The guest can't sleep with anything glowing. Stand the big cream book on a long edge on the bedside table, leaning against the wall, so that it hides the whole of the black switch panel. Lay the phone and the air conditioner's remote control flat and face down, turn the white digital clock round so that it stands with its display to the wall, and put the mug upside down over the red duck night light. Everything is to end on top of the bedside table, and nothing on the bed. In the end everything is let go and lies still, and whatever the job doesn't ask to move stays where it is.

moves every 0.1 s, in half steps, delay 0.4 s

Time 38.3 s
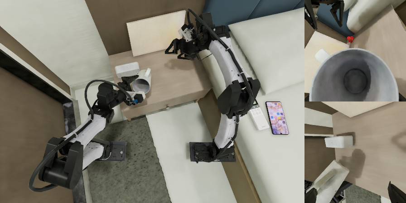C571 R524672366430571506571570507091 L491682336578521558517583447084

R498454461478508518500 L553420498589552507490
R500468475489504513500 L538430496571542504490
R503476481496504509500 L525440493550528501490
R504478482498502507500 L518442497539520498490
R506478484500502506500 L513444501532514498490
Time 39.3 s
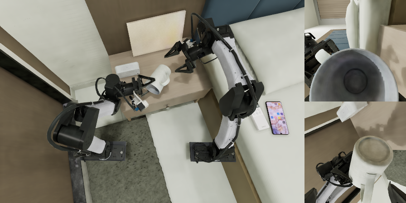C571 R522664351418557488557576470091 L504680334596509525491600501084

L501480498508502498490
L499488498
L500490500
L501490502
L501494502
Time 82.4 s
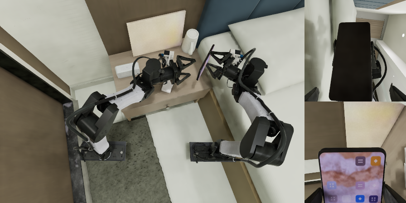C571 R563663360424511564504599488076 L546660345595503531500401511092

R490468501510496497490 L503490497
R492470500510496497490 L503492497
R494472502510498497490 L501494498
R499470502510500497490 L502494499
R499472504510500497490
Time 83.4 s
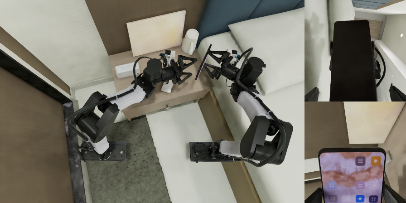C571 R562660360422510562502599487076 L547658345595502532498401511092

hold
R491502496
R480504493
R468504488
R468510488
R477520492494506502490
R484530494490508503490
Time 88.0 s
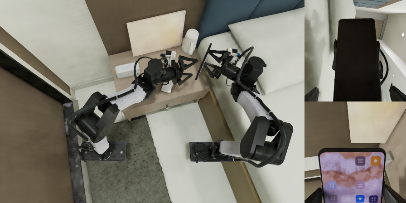C571 R561660360422509562502599488076 L548659345595503531499401511092

hold
hold
hold
hold
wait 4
R491500496
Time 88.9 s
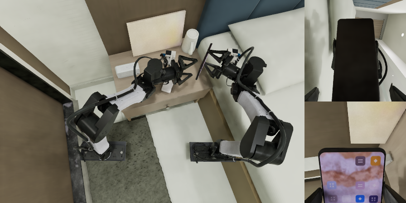C571 R562660360422509562502599488076 L547658345595503531499401511092

R481500491
R469500485
R462502481
R466504480
R470508481494504502490
R475512484492504502490
R477512483492504502490
R479512485492504502490
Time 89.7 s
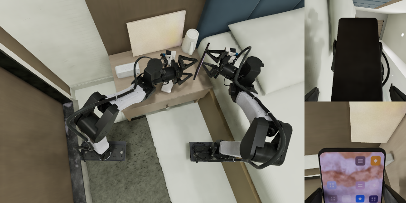C571 R558658359421508561504600491076 L547658345595503531499401511092

R481514484492504502490
R481514484493504504490
R481516484493504504490
R486514485493504504490
R491512488492504502490
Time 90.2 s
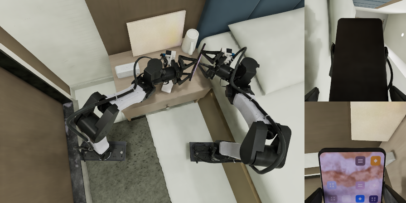C571 R553658358421509561504600492076 L547658345595503531499401511092

R495510489494504502490
R494510487494504502490
R494510487494504502490
R494510487494502502490
R497510490494502502490
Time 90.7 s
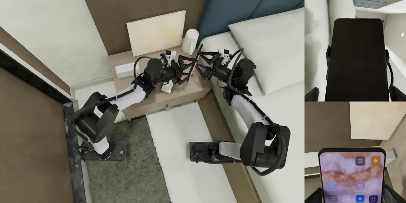C571 R551659357421508561504600491076 L547658345595503531499401511092

R499508496494502502490
R499506496
hold
hold
hold
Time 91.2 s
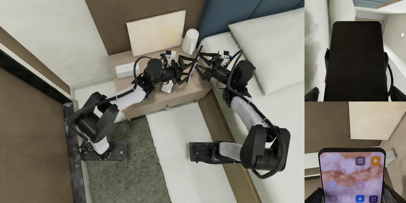C571 R551660356422509562503599489076 L547658345595503531499401511092

hold
hold
L500500500500500500460
L500500500500500500460
L500500500502500499460
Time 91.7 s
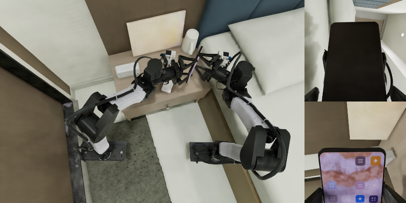C571 R551660356423510563503599489076 L547658345595503531499401511092

L500500500502500499460
L500500500500500500460
hold
hold
hold
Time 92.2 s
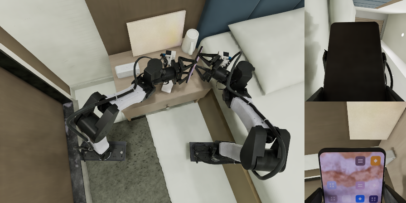C571 R551660356423510563503599489076 L547659345595503531499401511077

hold
R500500500500498500516
R500500500500498500516
R500500500500500500514
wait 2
R501504502
R512502491
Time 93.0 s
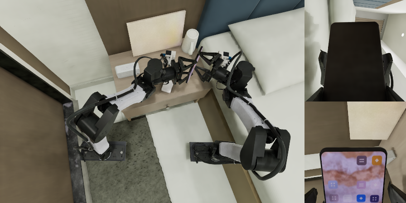C571 R551659356423509563503599489091 L547659345595503531499401511077

R526500481
R547498460 L491500498
R567498447 L482500494
R564500462516500481500 L464508491503500505490
R553500482530502463500 L448514485505500509490
R546500509546502440500 L430542486520500536490
R545488527562504421500 L420568488532502560490
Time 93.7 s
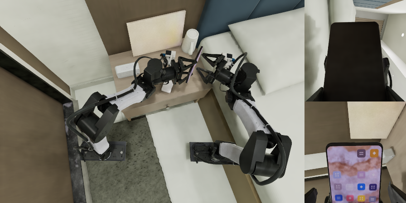C571 R556659352423510563502599487091 L547659345595503531499401511077

R548476539572502406500 L415586492547506576490
R554484541573504400500 L416586495559510582490
R560492540569500395500 L416588502564512584490
R561498535562498392500 L414588510567512588490
R562500531558490390500 L409594516566510592490
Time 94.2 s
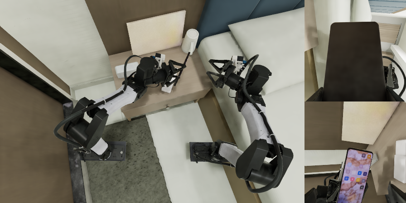C571 R564661349427520566525597499091 L534669344591526534523403513077

R563504527553486389500 L403602515563508595490
R561504521547480390500 L396608515557506599490
R560506515542476392500 L394610514552504602490
R552502515534480410500 L401606510547504599490
R545500515529484428500 L407606508544502594490
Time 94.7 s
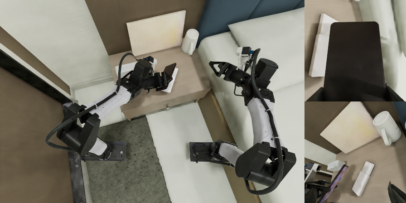C571 R572661352442538572576557532091 L515690344565563543574435482077

R535500514517490454500 L433596505529502569490
R528500513509496473500 L450592497511500549490
R523496515506500484500 L471576491504500530490
R520498513504502491500 L485566490501502518490
R518498512502502493500 L490560486497502513490
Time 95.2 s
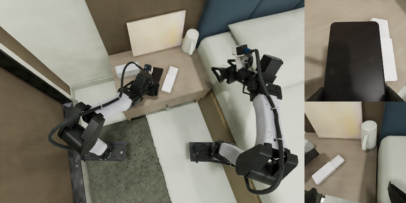C571 R578663352453550572587512549091 L501706347533571562594484469077

R518496512 L491556482495502512490
R513498509 L491544482495500512490
R507498504 L492534484495500512490
R504500501 L493530483496500509517
L494530485496502509517
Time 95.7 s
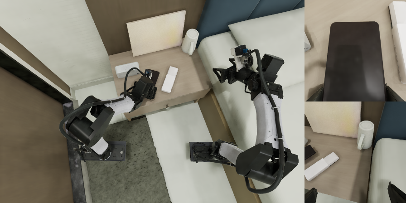C571 R580663353455552573586503551091 L497716348524571566595497469077

L493530483494502510514
L493534481492502510500
L493532481492502508500
L493528483494500508500
L494500485
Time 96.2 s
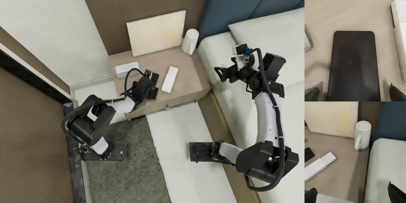C571 R581662353457552574587501550091 L497716348523571567595498469092

L495474489
L494436487
L497402488
L507368488510500491500
L516342490519500485500
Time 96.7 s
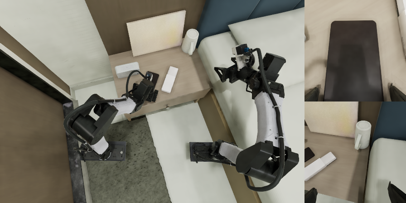C571 R581663353457552573587501550091 L496719345520574565595502469092

L513334472521498484500
L507338455519498485500
L506358459518496483500
L507376471518494483500
L506414490515492486500
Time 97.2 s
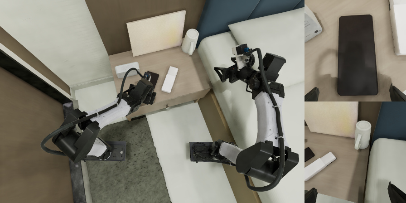C571 R581663353457552573587501550091 L492705336517578560594505467092

L507442504511492487500
L505456511509494487500
L507460511508496490500
L507460511508496490500
L507460511508496490500
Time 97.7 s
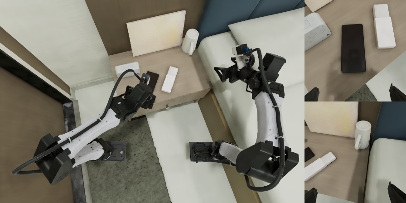C571 R581663353457552573587501550091 L492688327519574564594505466092

L506464509508496490500
L503476505504498493500
L501490502
hold
hold
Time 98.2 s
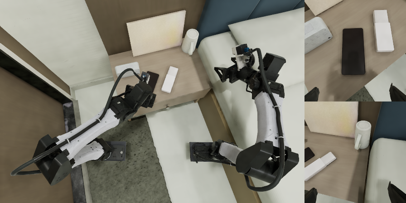C571 R581663353457552573587501550091 L493685328520572566595503467092

hold
hold
hold
hold
hold
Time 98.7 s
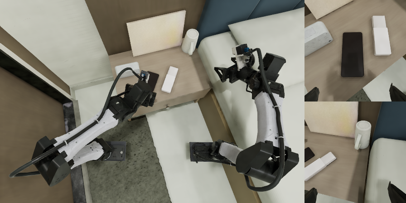C571 R581663353457552573587501550091 L493683329521571567595502468092

hold
hold
hold
hold
hold
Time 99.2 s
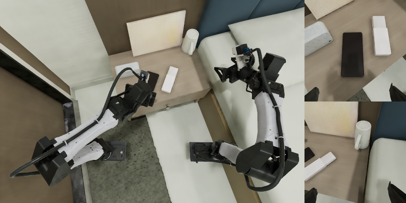C571 R581663353457552573587501550091 L493683329521571567595502468092

hold
hold
hold
hold
hold
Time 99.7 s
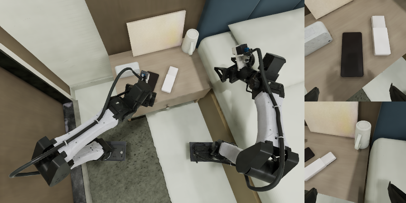C571 R581663353457552573587501550091 L493683328522571567595501468092

done
